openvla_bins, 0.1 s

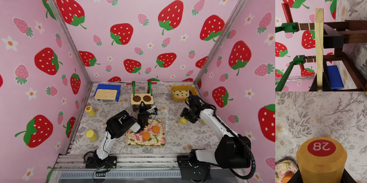R 362 197 850, 0 41 91, 84 50 -22, 56. L 39 96 932, -5 -75 66, -4 67 74, 6. Camera 893, 0 -64 -77

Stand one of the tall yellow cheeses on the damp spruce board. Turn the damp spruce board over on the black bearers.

121 121 128 139 123 121 122 129 137 120 128 128 127 0
